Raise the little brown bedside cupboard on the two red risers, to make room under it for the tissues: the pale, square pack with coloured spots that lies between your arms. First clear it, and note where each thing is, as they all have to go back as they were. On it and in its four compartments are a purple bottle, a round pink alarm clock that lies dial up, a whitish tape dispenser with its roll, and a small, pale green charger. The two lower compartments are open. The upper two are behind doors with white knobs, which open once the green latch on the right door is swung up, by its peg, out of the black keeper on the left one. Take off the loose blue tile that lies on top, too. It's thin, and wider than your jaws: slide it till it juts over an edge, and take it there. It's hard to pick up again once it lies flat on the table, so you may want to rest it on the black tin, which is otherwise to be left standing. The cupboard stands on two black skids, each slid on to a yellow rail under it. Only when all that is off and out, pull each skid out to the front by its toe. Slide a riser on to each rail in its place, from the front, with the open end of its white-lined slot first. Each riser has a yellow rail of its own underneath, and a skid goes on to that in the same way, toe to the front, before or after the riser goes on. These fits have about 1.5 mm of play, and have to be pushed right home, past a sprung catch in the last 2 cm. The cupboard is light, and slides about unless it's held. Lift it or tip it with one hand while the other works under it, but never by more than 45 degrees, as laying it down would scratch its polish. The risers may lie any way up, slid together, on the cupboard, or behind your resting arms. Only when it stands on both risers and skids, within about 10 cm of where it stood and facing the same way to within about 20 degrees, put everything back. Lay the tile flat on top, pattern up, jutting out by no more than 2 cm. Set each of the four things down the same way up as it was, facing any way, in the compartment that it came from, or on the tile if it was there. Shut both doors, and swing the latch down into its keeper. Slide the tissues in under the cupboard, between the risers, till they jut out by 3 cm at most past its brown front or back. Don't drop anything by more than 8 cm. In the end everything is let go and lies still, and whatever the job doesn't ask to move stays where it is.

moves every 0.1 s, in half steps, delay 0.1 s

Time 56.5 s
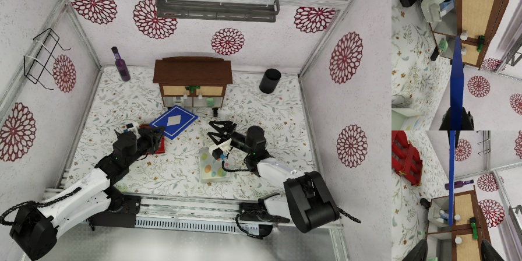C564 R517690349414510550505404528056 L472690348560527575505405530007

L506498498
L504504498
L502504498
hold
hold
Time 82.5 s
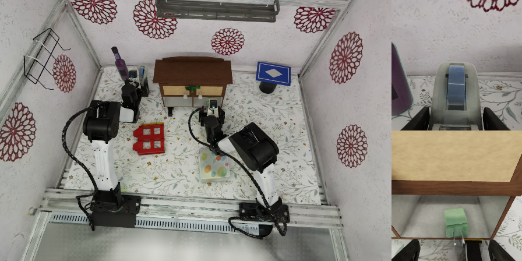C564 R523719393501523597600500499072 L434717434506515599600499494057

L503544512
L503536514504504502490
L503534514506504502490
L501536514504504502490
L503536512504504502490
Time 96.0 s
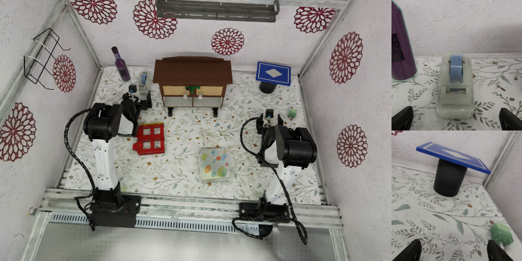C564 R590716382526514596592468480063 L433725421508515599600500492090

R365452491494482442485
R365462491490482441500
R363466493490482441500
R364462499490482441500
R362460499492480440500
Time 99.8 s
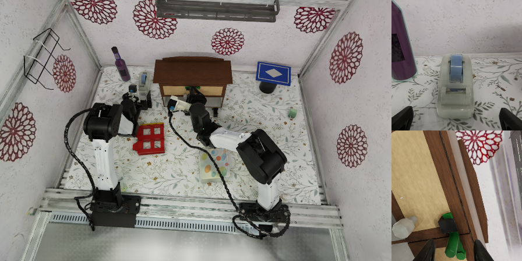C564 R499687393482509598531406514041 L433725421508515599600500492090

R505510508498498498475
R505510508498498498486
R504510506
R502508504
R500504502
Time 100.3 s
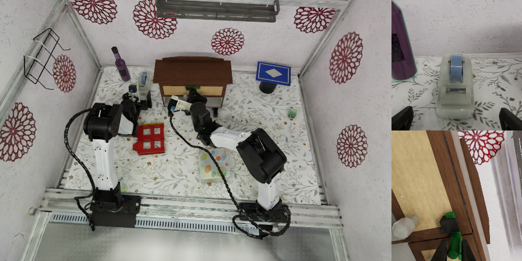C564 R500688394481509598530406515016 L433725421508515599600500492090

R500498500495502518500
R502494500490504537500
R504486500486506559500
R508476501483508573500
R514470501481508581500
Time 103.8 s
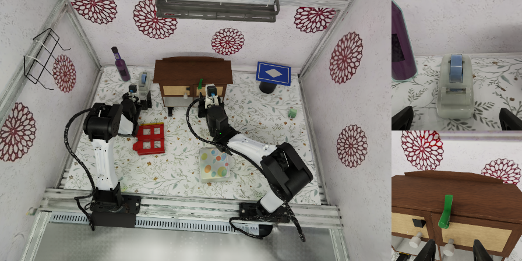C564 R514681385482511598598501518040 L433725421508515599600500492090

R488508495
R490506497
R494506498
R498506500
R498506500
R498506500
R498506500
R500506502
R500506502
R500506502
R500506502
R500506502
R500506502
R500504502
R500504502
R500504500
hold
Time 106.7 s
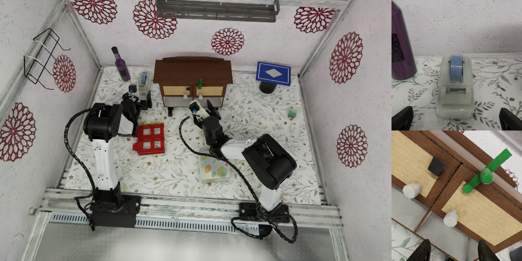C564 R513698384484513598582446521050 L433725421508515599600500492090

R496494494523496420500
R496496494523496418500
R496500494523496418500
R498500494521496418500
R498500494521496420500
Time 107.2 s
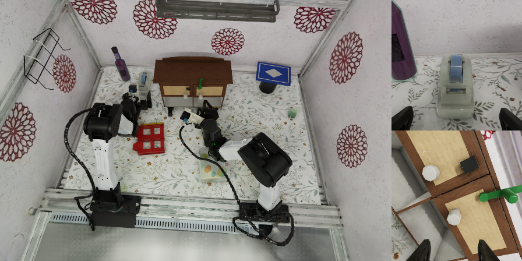C564 R512699383485509598540410515050 L433725421508515599600500492091

R495498492519494425500
R496500494516496443500
R496500494511496459500
R498498496509498477500
R498494496505498488500
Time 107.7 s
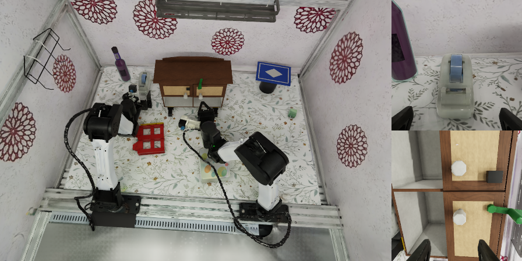C564 R511701383485508599503400508050 L433725421508515599600500492091

R498492496506500496500
R498494496
R498494496
R498494498
R500496498
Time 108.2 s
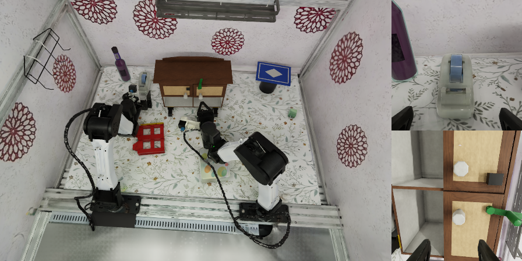C564 R511701382485507599498400507050 L433725421508515599600500492091

hold
hold
hold
hold
R498500506
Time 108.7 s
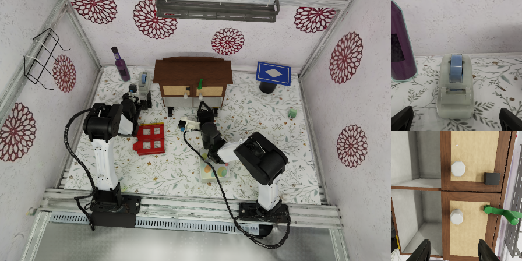C564 R511700382485506599499400506050 L433725421508515599600500492091

R497500514
R496500532
R495494550500502502500
R492490565
R495492571500504502500
R496498560
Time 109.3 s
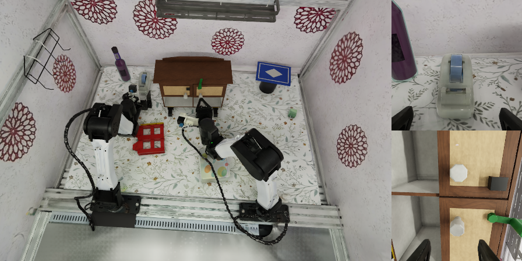C564 R510700389487505599500400505050 L433725421508515599600500492091

R495502548
R498500530
R499498520
R499496514498498500495
R499496512498498500495
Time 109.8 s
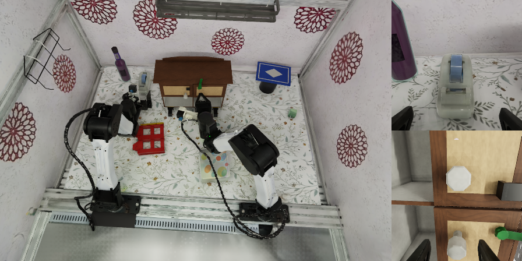C564 R509701395488505599500400505050 L433725421508515599600500492091

R499496512498500500495
R499496512498500500495
R501496510500500500495
R502500506500500500495
R502504504498500500495
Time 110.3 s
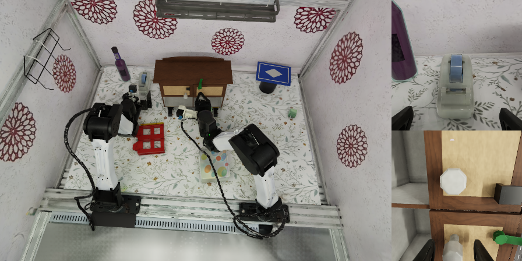C564 R509700396488505599500400505041 L433725421508515599600500492091

R500502500498500500495
R498498500500500500495
R498496500500500502495
R498494500502500502495
R500496500502500502495
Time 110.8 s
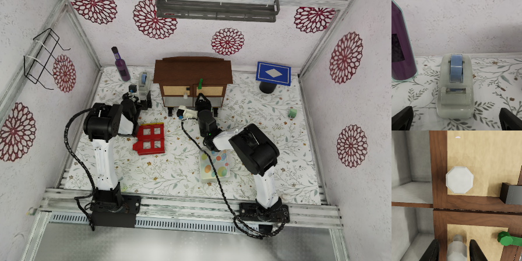C564 R509701396488506599499400506032 L433725421508515599600500492091

R500498500500500502495
R500498500500500502495
R500498498500500502495
R500498498502500500495
R500498498502500500495
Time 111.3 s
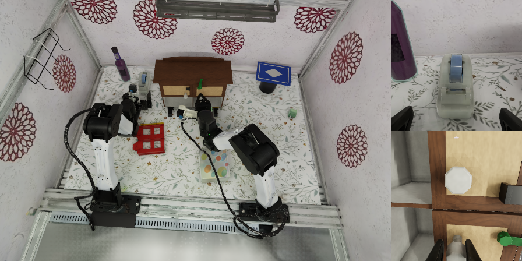C564 R509701396488506599500400506023 L433725421508515599600500492091

R500498500500500500495
R500500500500500500495
R500500500500500500495
R500500498500500500495
R500500500500500500495
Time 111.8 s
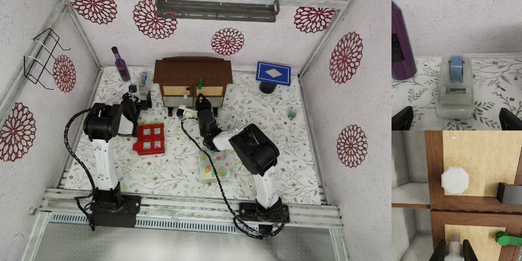C564 R509700396488506599500400506019 L433725421508515599600500492091

R499498488502494500509
R497494478502488502500
R503494458504480502500
R508494439502474500500
R518494433502472498500
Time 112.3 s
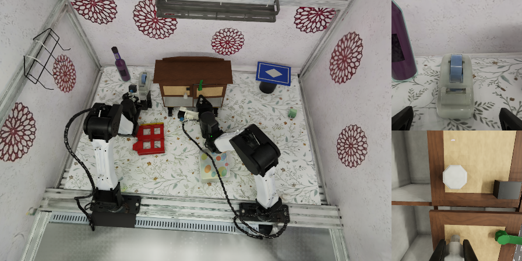C564 R510700393483504598501400504019 L433725421508515599600500492091

R520494433500470498500
R526496438502470498500
R530496438502470498500
R534496444502470498500
R537498445500470498500
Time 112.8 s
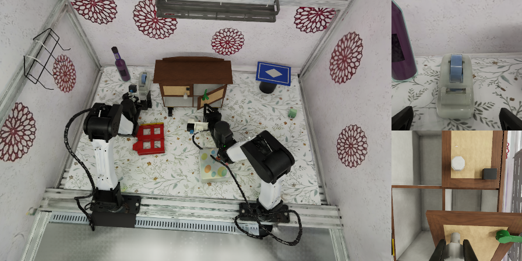C564 R515700383468504595500400504019 L433725421508515599600500492091

R541500449500470498500
R543500451500470496500
R547502457500470496500
R550504461500468496500
R554504466500468496500
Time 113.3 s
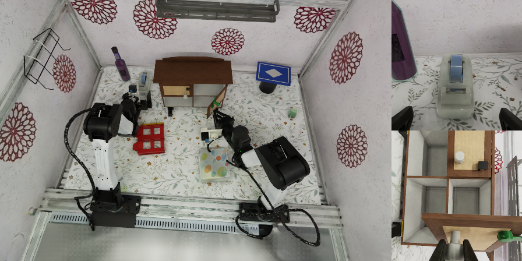C564 R526700374451505587499400504019 L433725421508515599600500492091

R554504470500470496500
R557506478500472496500
R557508482498472496500
R557508490498472498500
R556510494498472498500
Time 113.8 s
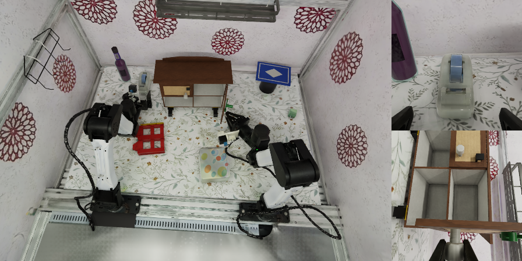C564 R539700372439504579498400504019 L433725421508515599600500492091

R552510505498472498500
R551508513498472498500
R547508519498482496500
R542506523498490496500
R523506513498494498500
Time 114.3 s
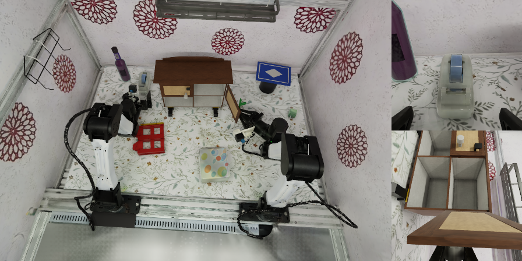C564 R551700376430504571497400503019 L433725421508515599600500492091

R512506507
R508506501498502498528
R508506501498502498528
R506506502498502498516
R504506502
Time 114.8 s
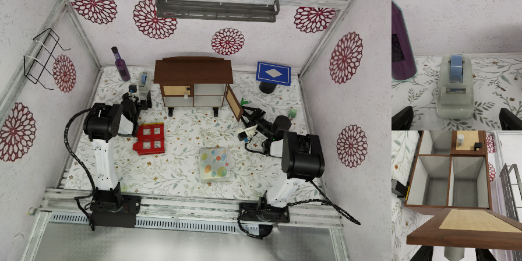C564 R553700377428504569497400503046 L433725421508515599600500492091

R504504502
hold
hold
R504498494
R505498486500496500500
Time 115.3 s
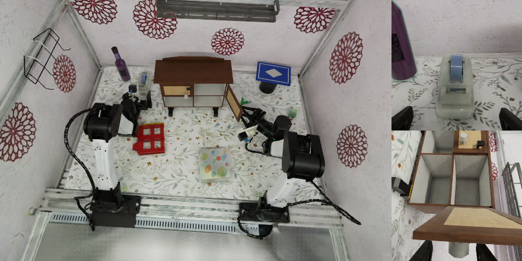C564 R554701377429505570496400504046 L433725421508515599600500492091

R514496475
R518496469
R514494465
R508494465502494500500
R502496470502494500500
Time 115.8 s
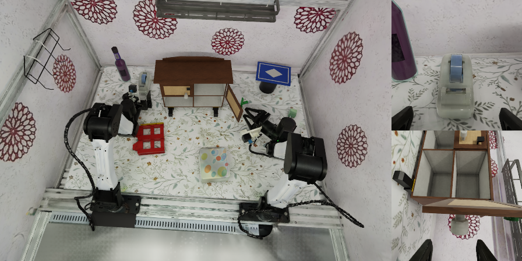C564 R558701375430506571496400504046 L433725421508515599600500492091

R504498474
R505496478500496500500
R507494478
R507494478500498500500
R501498480
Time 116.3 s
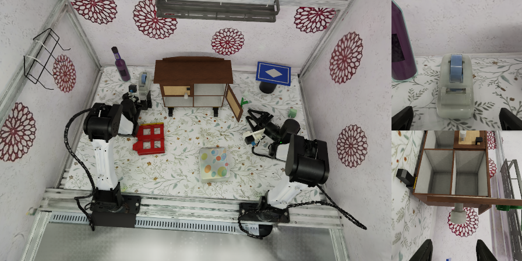C564 R561701373430505571496400504046 L433725421508515599600500492091

R497500482
R493500484
R493500486
R493500486
R493500486
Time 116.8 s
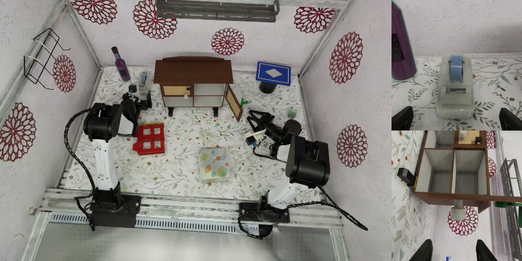C564 R562701372430506571496400504046 L433725421508515599600500492091

R495498488
R498496494
hold
hold
hold
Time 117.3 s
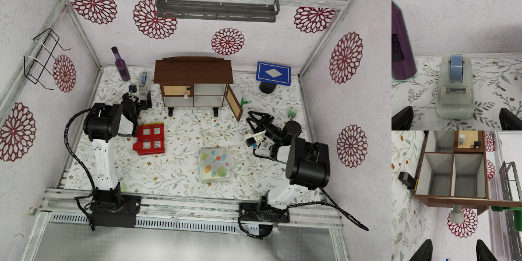C564 R561700370429505570496400504046 L433725421508515599600500492091

hold
R502504500487500511500
R502504500475500520500
R510502503456500537500
R514496505443500550500
R521488513436502556500
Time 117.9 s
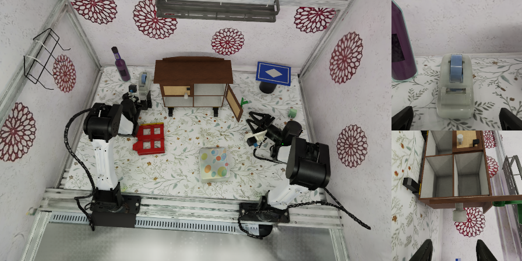C564 R562702370428507569506401516046 L433725421508515599600500492091

R523482515432502561500
R523480515430500561460
R523484515428500563460
R523484515428500563475
R523484515428502563500
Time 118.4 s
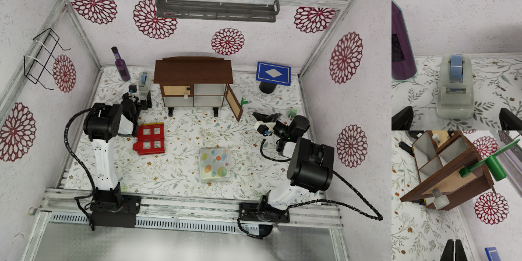C564 R568699373427509568538422550002 L433725421508515599600500492091

R513484517428502563500
R505482518430502565500
R480482525432506565500
R460482533434508562500
R434482536442512558500
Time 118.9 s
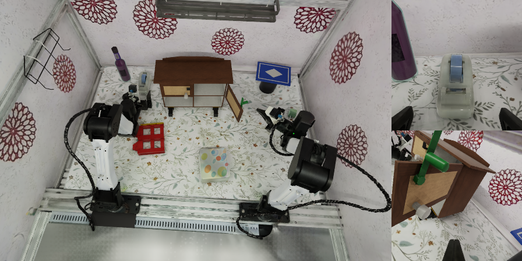C564 R569696375426509567561466572000 L433725421508515599600500492091

R418480537449516551500
R429482521470526534500
R442488500485536519500
R453486491499544508500
R454480495504548504500
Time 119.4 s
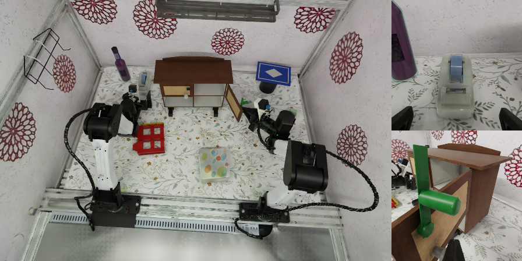C564 R554696377428510569569501572000 L433725421508515599600500492091

R452480503506548504500
R454482509506550504500
R455482517506548504500
R455482521506550504500
R456484529506548504500
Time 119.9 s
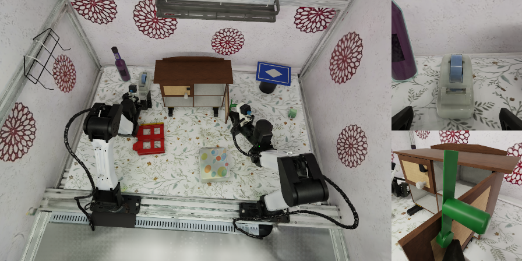C564 R538696373445511583583501555000 L433725421508515599600500492091

R456484533504548504500
R457484547504548504500
R456484555504546504500
R458488561502546504500
R462494563502544504500
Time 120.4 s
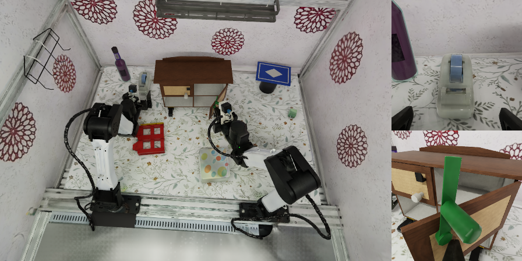C564 R524695377463511592593499537000 L433725421508515599600500492091

R466494566502542504500
R466494568502540504500
R472492560502532504500
R473490548504522504500
R486494529502516504500
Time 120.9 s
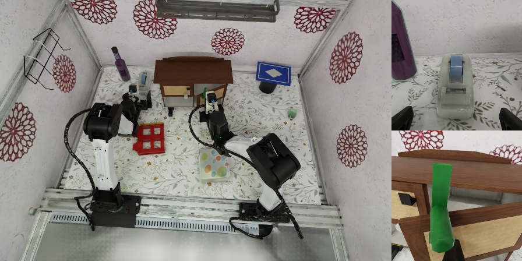C564 R515694389481510598598499519000 L433725421508515599600500492091

R491498515502510504500
R495500508502508504500
R492500507502506504500
R492500507
R490500507
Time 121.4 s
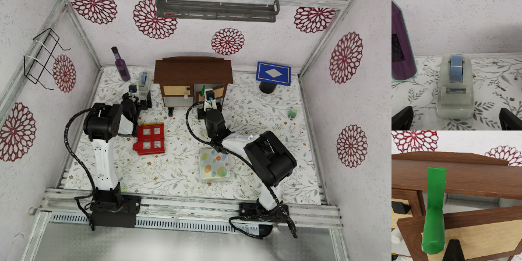C564 R515694391485510598599499515000 L433725421508515599600500492091

R490498505
R494494502
R498492502
R500492502
R500494500
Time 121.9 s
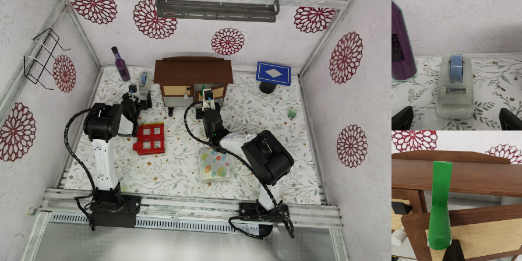C564 R514694391487510599599500513000 L433725421508515599600500492091

R500496500
hold
hold
hold
hold
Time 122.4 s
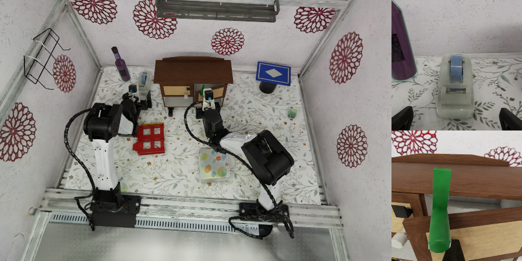C564 R514693391487509599599501513000 L433725421508515599600500492091

R498502504
R498502506
R497502514500502500500
R495502520498504498500
R496502528498506498500
R498504530496508498500
R502508528496508498500
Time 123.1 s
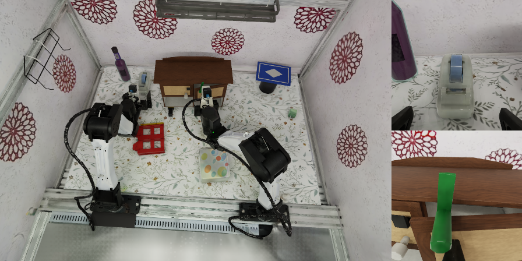C564 R512692395488507599599502512000 L433725421508515599600500492091

R504512524494508496500
R505514520494506496500
R503514520494506496500
R503514516496504496500
R505514514496504496500
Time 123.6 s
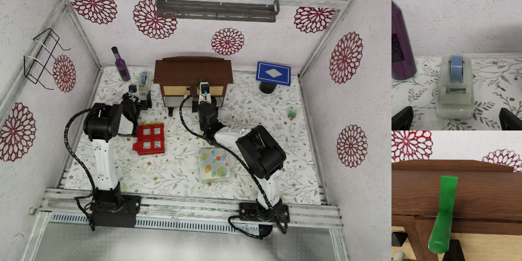C564 R511692399492507599600502508000 L433725421508515599600500492091

R505512510496502496500
R505512508494500496500
R504512506494500496500
R504512506494500496500
R504512502496500496500
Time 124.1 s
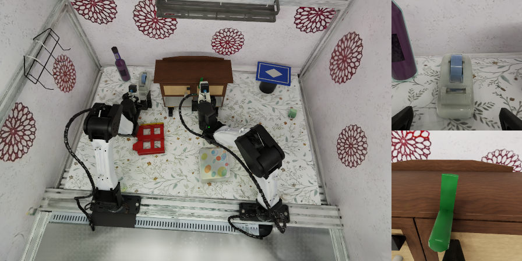C564 R511692400493507600600502506000 L433725421508515599600500492091

R506512500496500496500
R506512494
R507512486
R508510473
R510508463
R511500459
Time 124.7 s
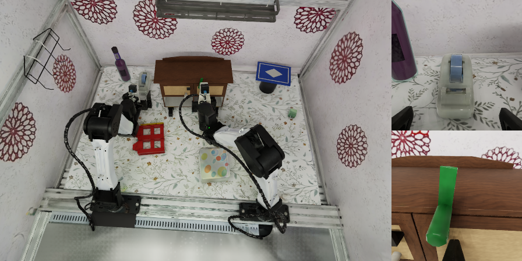C564 R512695399494509599600501506000 L433725421508515599600500492091

R507484461
R506480466
R508478473
R508478473
R508480471
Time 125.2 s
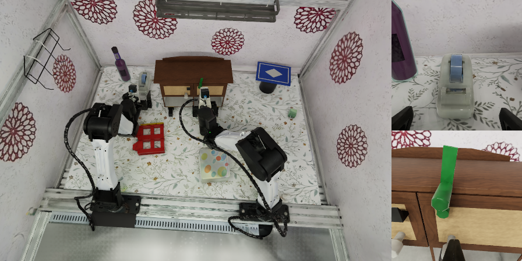C564 R512696394494511599600499506000 L433725421508515599600500492091

R508480469
R506478474
R507476480
R507474484
R507478486
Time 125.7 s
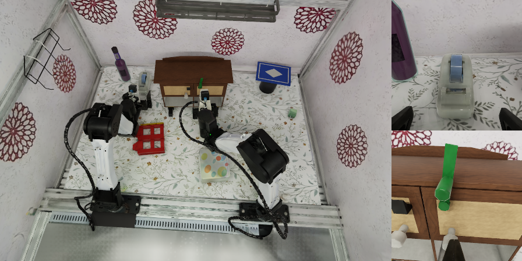C564 R512696392494511599600499506000 L433725421508515599600500492091

R507478486
R505478486
R505478486
R503478490
R504486494
hold
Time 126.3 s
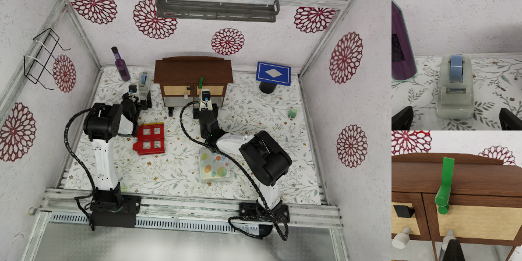C564 R513693390494510599600500506000 L433725421508515599600500492091

R502506500
R500506500
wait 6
R511508491492496499500 L503492490501500512500
R525514482486492495500 L505482482502500526500
R565514460478488493500 L517458457503502548500
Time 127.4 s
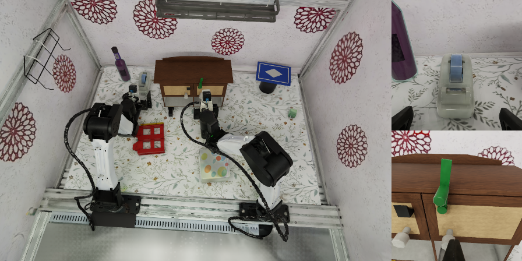C564 R513694389494511599600500507000 L433726421508516598600502491091

R601504443471484492500 L526430438506502566500
R630500431467484492500 L539410423507506578500
R635500425465480492500 L545406417507508584500
R631506421463478492500 L541412415506506588500
R629516417461478491500 L536422413504504588500
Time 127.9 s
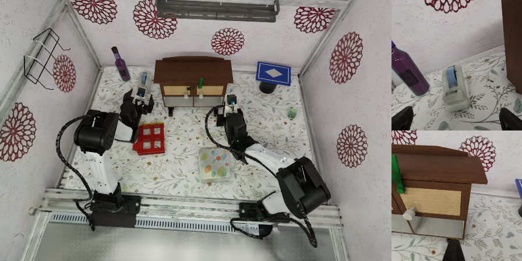C564 R538689377490523597599500511000 L439710407508513599591539488091

R610508437471486492500 L549434423506500588460
R593502452482492493500 L560446430506498588460
R544516473484492495500 L582478442504498588477
R511530483484490495500 L597504452502496588500
R493532490486490497500 L610524459502496588500
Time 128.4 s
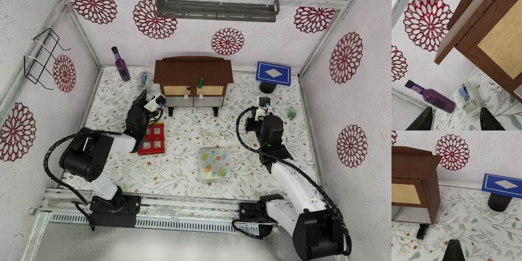C564 R562683368491529595600500509000 L455694393509507599560579489050

R492524495490490497500 L616530466502496588500
R496518496492494497500 L625528476504498586500
R498516498494494496500 L629518478507500582500
R498512498496496496500 L609514481508500562500
R500508500 L587514484505502544500
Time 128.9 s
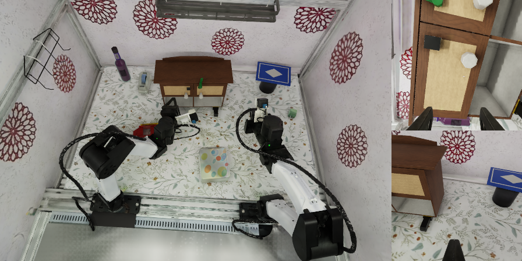C564 R560685367488533594599499513000 L484698385513508599513599490050

R502506502 L544514493502498526500
R502506502 L516508501501496516500
R502504502 L500508504501494508500
L502510502498496506500
L504510502
